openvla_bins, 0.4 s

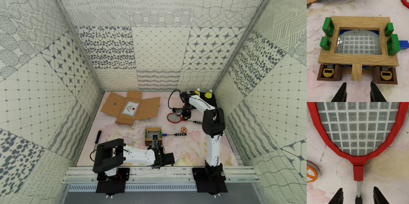R 275 130 940, 10 67 73, 23 -73 64, 41. L 8 307 787, -5 -16 99, 100 -2 5, 31. Camera 859, 0 -63 -77

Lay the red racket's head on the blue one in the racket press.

127 138 140 128 127 128 111 130 107 85 128 128 127 90
